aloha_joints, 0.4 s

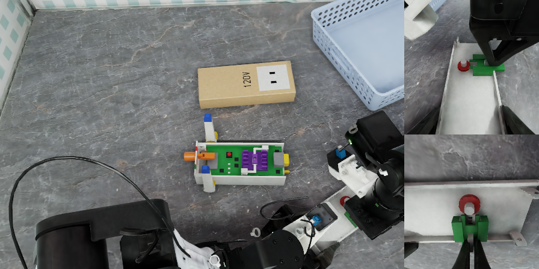R joints 25 85 42 -47 0 -10, 197 -214 27, -1 -1 -100, 57 -82 0, 5. L joints -74 121 42 49 -16 -9, 177 -128 15, 51 -72 -48, -81 -58 1, 72. Camera -1 5 713, 47 11 -88, 6 -99 -9
[-1.296, 2.103, 0.736, 0.852, -0.282, -0.149, 0.78, 0.438, 1.490, 0.736, -0.827, -0.003, -0.172, 0.06]

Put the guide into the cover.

[-1.296, 2.096, 0.741, 0.828, -0.280, -0.149, 0.68, 0.442, 1.515, 0.760, -0.816, -0.006, -0.170, 0.00]
